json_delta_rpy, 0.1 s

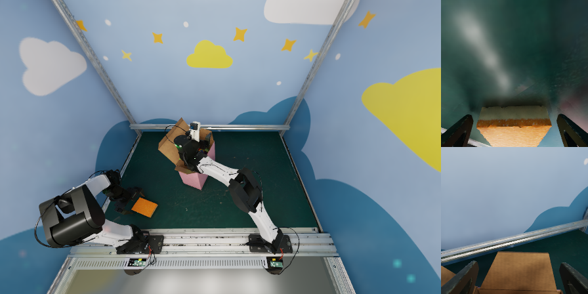R 480 29 271, 93 -35 -6, -35 -94 3, 83. L 181 388 18, -7 -23 -97, 94 -33 1, 92. Camera -52 -56 800, 63 -2 -78, -1 -100 2

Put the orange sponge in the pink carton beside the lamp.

{"right": {"position": {"x": -0.2, "y": 0.3, "z": 7.6}, "rotation": {"roll": -0.2, "pitch": 0.1, "yaw": 0.0}, "grip": 0.92}, "left": {"position": {"x": -0.2, "y": 0.5, "z": 0.0}, "rotation": {"roll": -0.1, "pitch": -0.2, "yaw": 0.0}, "grip": 0.94}}
